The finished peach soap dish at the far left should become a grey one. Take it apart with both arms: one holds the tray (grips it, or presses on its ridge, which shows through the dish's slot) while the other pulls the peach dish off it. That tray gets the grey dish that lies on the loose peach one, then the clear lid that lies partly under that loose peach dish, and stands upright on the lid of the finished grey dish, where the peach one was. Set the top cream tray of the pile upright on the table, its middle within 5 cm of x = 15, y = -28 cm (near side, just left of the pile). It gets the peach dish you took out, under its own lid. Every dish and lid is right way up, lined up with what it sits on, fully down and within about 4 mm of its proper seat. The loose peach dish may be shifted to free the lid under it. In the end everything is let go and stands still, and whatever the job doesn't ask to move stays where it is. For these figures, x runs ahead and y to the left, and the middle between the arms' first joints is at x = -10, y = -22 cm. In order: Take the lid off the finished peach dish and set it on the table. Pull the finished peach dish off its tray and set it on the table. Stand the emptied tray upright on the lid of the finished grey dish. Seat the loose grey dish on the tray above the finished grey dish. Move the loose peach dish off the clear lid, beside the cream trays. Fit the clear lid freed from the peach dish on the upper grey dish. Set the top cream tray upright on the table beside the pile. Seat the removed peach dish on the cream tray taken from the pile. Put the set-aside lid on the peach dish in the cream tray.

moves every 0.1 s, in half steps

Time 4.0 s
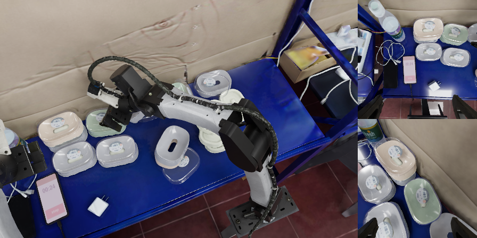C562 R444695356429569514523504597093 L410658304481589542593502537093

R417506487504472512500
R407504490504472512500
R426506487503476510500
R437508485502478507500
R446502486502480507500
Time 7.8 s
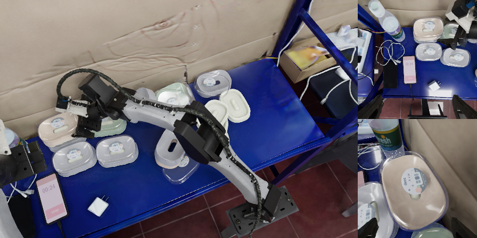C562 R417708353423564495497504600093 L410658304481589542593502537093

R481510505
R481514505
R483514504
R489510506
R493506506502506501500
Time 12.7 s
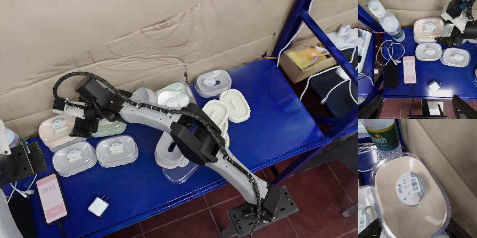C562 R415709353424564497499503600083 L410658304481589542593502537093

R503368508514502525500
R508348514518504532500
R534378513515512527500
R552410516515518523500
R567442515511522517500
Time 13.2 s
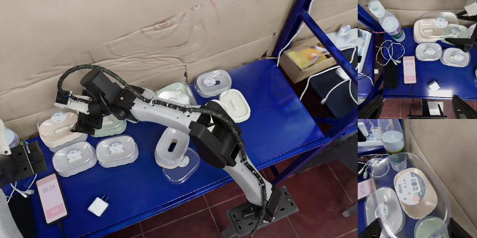C562 R423694350420560502502500600083 L410658304481589542593502537093

R545452524511520517500
R543452527509522516500
R548450525508522518500
R566454517507524516500
R550448521509520516500
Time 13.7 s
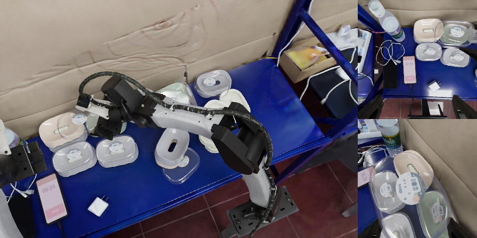C562 R438695348423563510513501599083 L410658304481589542593502537093

R547444522508520518500
R552450520509522516500
R570462514506524513500
R549458519506520513500
R548454521507520516500
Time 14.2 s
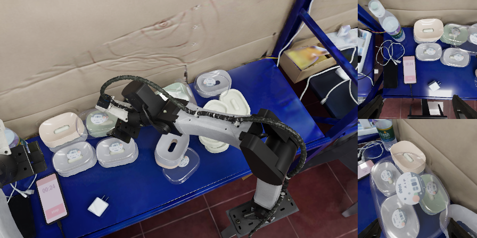C562 R452692346425564517523501597083 L410658304481589542593502537093

R554460521505520515500
R574470513505522510500
R553466518506520511500
R553466525506520511500
R558476529505522510500
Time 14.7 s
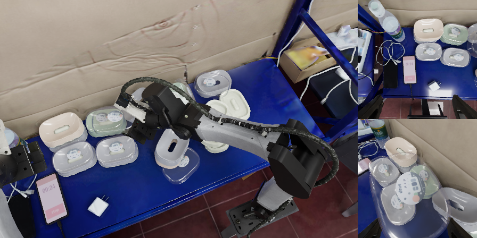C562 R464690346426563523532502595083 L410658304481589542593502537093

R577486529502526507500
R558482529503522508500
R555480534505522508500
R560486540505522508500
R575494546504524506500
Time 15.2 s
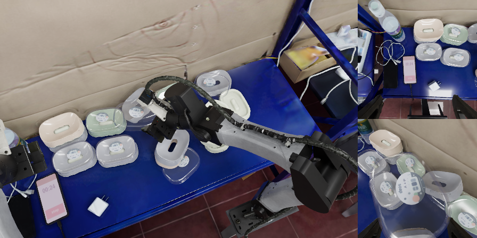C562 R480691349431564533545503589083 L410658304481589542593502537093

R556490539506520507500
R553488540508520507500
R557490541508520507500
R569492548508524507500
R554486544508520507500
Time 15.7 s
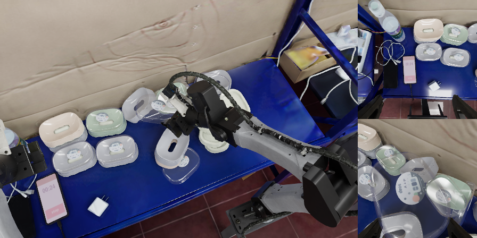C562 R493693355437565541557503582083 L410658304481589542593502537093

R551486541508516507500
R557490541508516507500
R571496544508520507500
R554492538509514505500
R548488536509512505500
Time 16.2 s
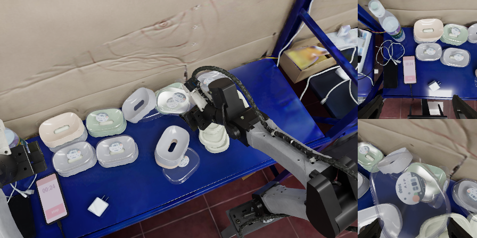C562 R508695362444566551569503572083 L410658304481589542593502537093

R551488539509512505500
R567492543509514505500
R553490535509512505500
R551490535509510505500
R555490536511510504500
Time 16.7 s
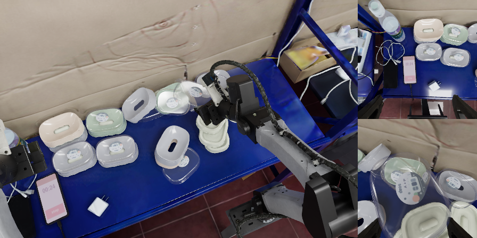C562 R521696368450566557577504563083 L410658304481589542593502537093

R568492541511514504500
R553490535511512504500
R550484538512510502500
R554482542514512503500
R569486548514514503500
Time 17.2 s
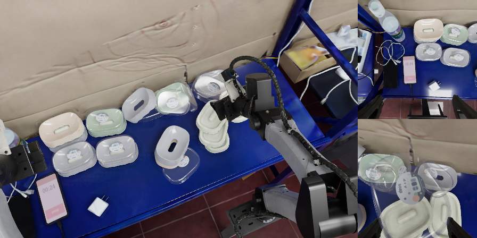C562 R535698373459566562585504552083 L410658304481589542593502537093

R554486542512510502500
R552490543512510502500
R557490548513510501500
R571488555515514501500
R555482551515510501500
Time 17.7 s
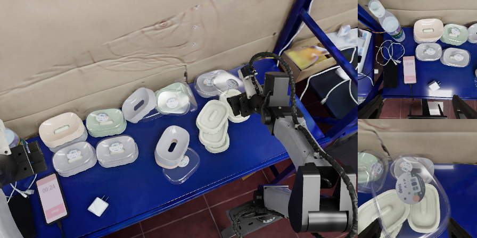C562 R550701377467568566591505540083 L410658304481589542593502537093

R553476557519510501500
R559470563522510500500
R573468573524512499500
R560464566525510497500
R556472566527506497500
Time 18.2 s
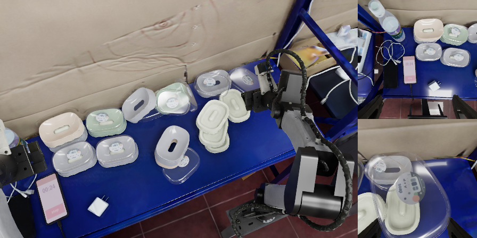C562 R562703383475568569595505530083 L410658304481589542593502537093

R560480568527504497500
R574490575527504497500
R558484565527502496500
R549490562527498496500
R547500561526496495500
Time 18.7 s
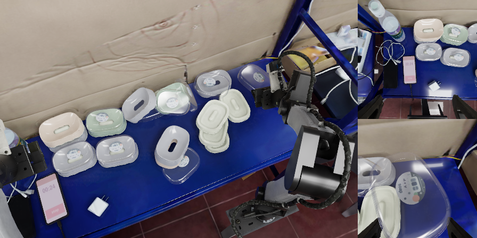C562 R572708389478565572597504525083 L410658304481589542593502537093

R556520560524496494500
R551512552521496495500
R543512549522494493500
R540516547520494493500
R542526546517494494500
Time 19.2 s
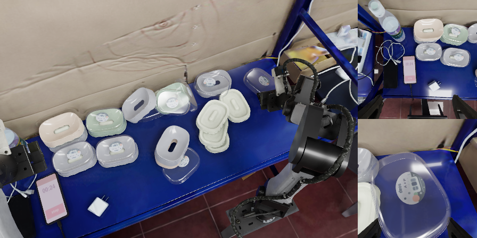C562 R580720392479566572597505524082 L410658304481589542593502537093

R540526541515496495500
R531516537517496496500
R521508536519494495500
R515504534517494494500
R512504530517496496500
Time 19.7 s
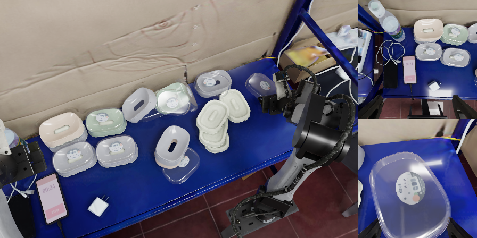C562 R583727393478567571597505525082 L410658304481589542593502537093

R511504526514496497500
R512504524514496497500
R509506521511496498500
R509508521511496498500
R510508519511498498500
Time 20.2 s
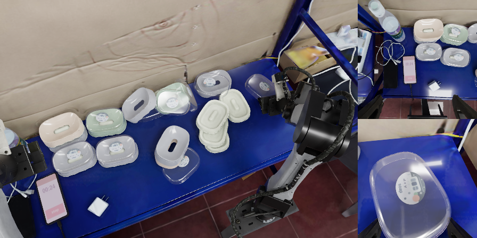C562 R583730394478566571597505525082 L410658304481589542593502537093

R510504519511498498500
R508498518511498498500
R509498516511498498500
R509498516511498498500
R508498514511498498500
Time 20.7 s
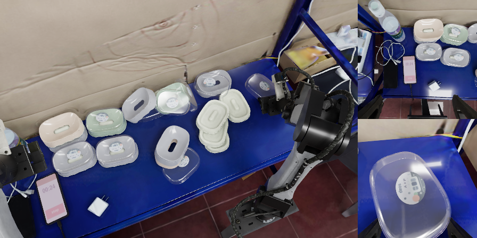C562 R584730395479565572597504525082 L410658304481589542593502537093

R508500514509498499500
R506498511509498499500
R503496510507498498500
R502494507
R500496504
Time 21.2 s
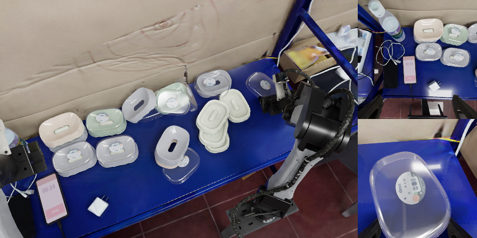C562 R584731396478563575597503526082 L410658304481589542593502537093

hold
hold
hold
hold
R500500500500500500514
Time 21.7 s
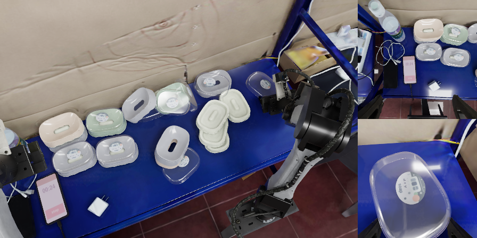C562 R584730396478562575596502526084 L410658304481589542593502537093

R501500498500500500511
R500500500500500500508
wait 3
R501470496503500499500
R505438493505500498500
R492416477500500500500
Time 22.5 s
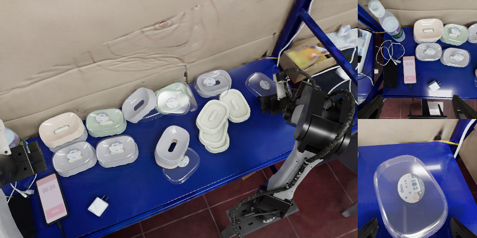C562 R585727396478562575596502526092 L410658304481589542593502537093

R479400464497498501500
R446408451490500503500
R420428439484502502500
R398440435481502504500
R392444435481502504500
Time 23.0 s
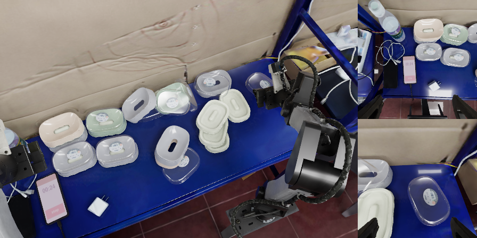C562 R572706389476561576595500531092 L410658304481589542593502537093

R410458444486502503500
R422470451488500504500
R432484455490498505500
R453494465490500503500
R448494467493496502500
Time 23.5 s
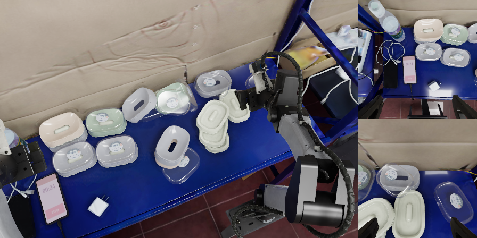C562 R556698383470562573593502537092 L410658304481589542593502537093

R441494469496492500500
R426490465498486499500
R448492469498492499500
R449494470498492499500
R444500468496488499500
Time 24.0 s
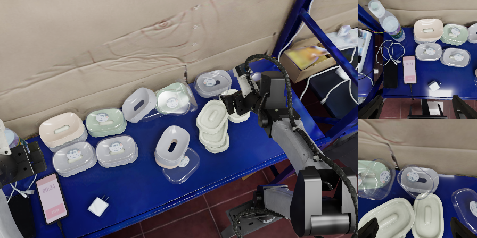C562 R543697378462561569588502547092 L410658304481589542593502537093

R427502461496482499500
R446500468496488499500
R448498469498490499500
R444496468498488499500
R429496462498484499500
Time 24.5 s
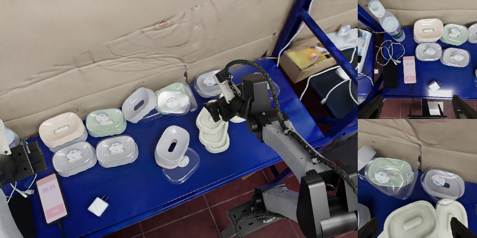C562 R527697371450563560579503562092 L410658304481589542593502537093

R449494470499490497500
R451494472501490498500
R444492474501488498500
R428488470500484500500
R446488479502488501500
